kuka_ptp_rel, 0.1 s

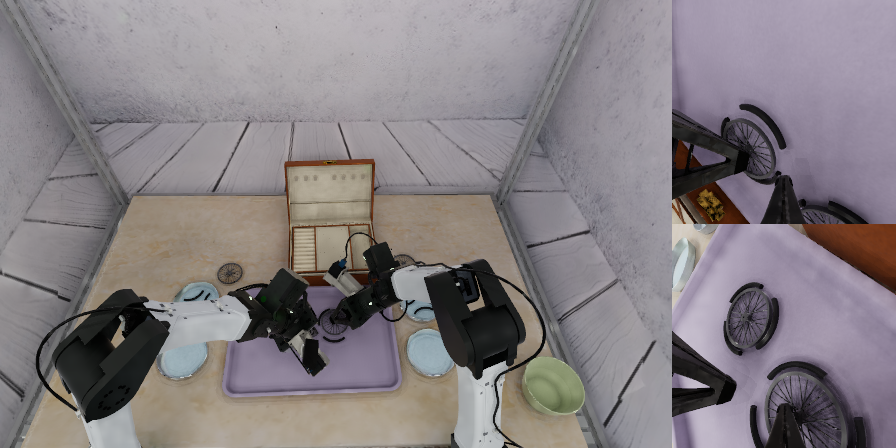R joints 21 114 62 -19 -43 -17, 325 -62 23, -2 72 -69, 69 -49 -53, 0. L joints -44 106 59 -11 11 105, 290 -14 33, 24 -49 -84, -40 74 -54, 0. Camera -120 -51 869, 66 -2 -75, -1 -100 1

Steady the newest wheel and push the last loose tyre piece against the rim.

R: PTP_REL {A1 -0.04, A2 0.05, A3 0.09, A4 -0.31, A5 -0.10, A6 0.00}
L: PTP_REL {A1 -2.08, A2 0.21, A3 -0.34, A4 0.54, A5 -1.31, A6 -1.81}
